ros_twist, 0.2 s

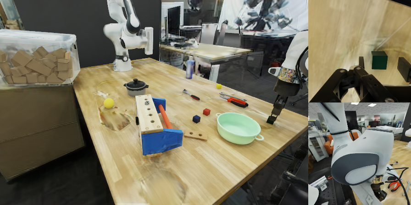R 332 -160 39, 0 -1 -100, -16 99 -1, 57. Camera 217 594 426, 69 -53 -49, -61 -79 -1

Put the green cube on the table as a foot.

twist: {linear: {x: -0.004, y: 0.002, z: -0.030}, angular: {x: 0.00, y: 0.00, z: 0.00}}
gripper: {position: 0.056}
